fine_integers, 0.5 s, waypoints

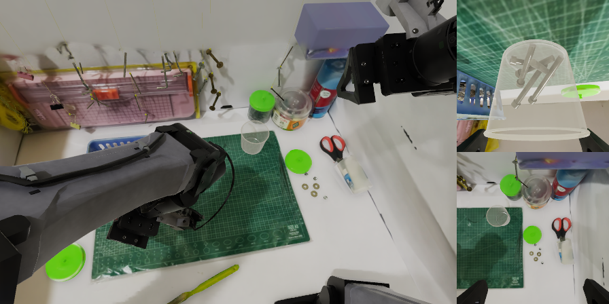R 280 -280 310, 48 -2 -88, 0 -100 2, 92. L 229 128 76, 16 64 -75, -97 26 1, 87. Camera 50 -14 558, 50 -14 -85, -16 -98 6
27960,-27956,30991,30262,37,7774,9200,22904,12824,7585,-15240,19964,5873,8740

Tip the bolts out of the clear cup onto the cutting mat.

27955,-27957,30999,30261,34,7776,9200,22748,12856,4868,-15473,20033,5653,8793
